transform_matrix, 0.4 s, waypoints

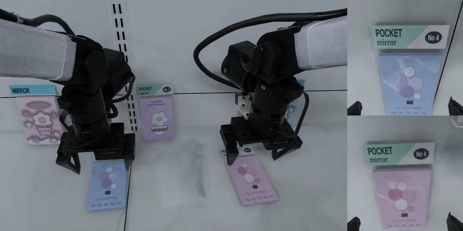R 318 -138 59, 1 -2 -100, 10 -100 2, 91. L 312 167 50, 0 1 -100, 6 -100 -1, 91. Camera 0 36 470, 74 -3 -67, -4 -100 0
right matrix: 0.995 0.097 0.011 0.318 0.097 -0.995 -0.022 -0.138 0.009 0.023 -1.000 0.059; gripper: 0.091
left matrix: 0.998 0.064 -0.003 0.312 0.064 -0.998 0.013 0.167 -0.002 -0.013 -1.000 0.050; gripper: 0.091

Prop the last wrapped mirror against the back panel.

right matrix: 0.993 0.115 -0.007 0.314 0.115 -0.993 -0.013 -0.136 -0.008 0.013 -1.000 0.044
left matrix: 0.997 0.072 -0.010 0.312 0.072 -0.997 0.009 0.164 -0.009 -0.010 -1.000 0.043; gripper: 0.092
